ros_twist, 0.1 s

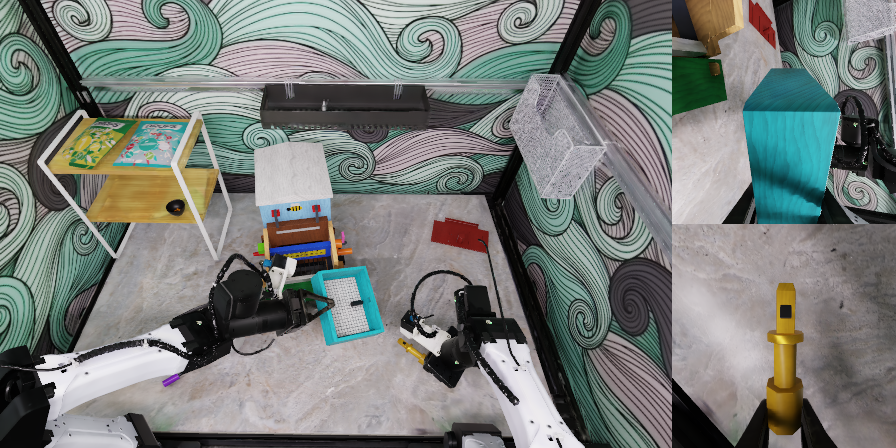R 176 -261 82, 17 27 -95, 79 -61 -3, 21. L 237 -38 210, 36 -87 -34, -17 -42 89, 39. Camera -124 -68 885, 65 1 -76, 1 -100 0

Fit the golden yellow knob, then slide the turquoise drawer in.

right_twist: {linear: {x: 0.003, y: 0.024, z: 0.032}, angular: {x: 0.20, y: -0.19, z: 0.56}}
right_gripper: {position: 0.000}
left_twist: {linear: {x: -0.104, y: 0.041, z: -0.053}, angular: {x: -0.06, y: 0.36, z: -0.54}}
left_gripper: {position: 0.000}
